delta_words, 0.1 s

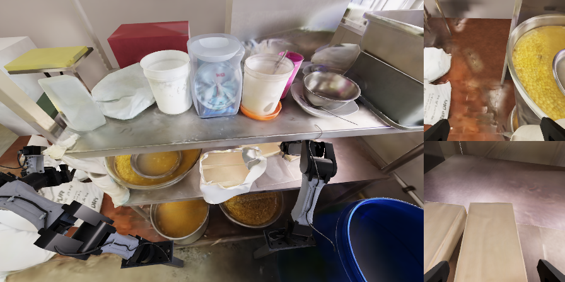R 537 761 601, 84 40 35, 39 0 -92, 91. L -590 521 321, -7 54 84, 99 -2 10, 92. Camera 827, -2 76 65, 100 2 0

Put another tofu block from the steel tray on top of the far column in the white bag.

R left 5 down 17 near 4 tipnear 3 ccw 1 tipleft 4 open 1 L right 0 tipaway 0
